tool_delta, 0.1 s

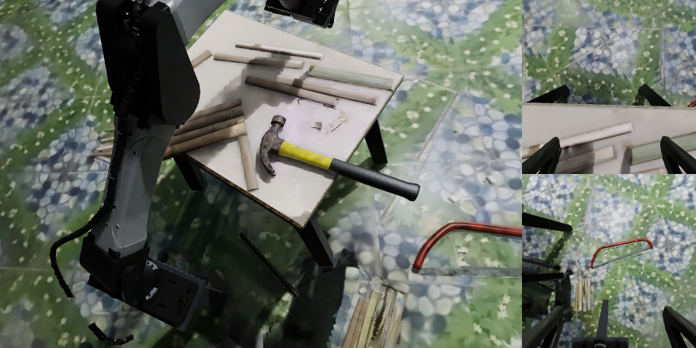R 411 247 75, 17 89 43, 93 1 -38, 93. L 18 458 560, 26 89 38, 83 -1 -56, 93. Camera 547, -16 89 42, 98 17 0

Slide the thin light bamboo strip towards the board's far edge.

L485502524502494498501
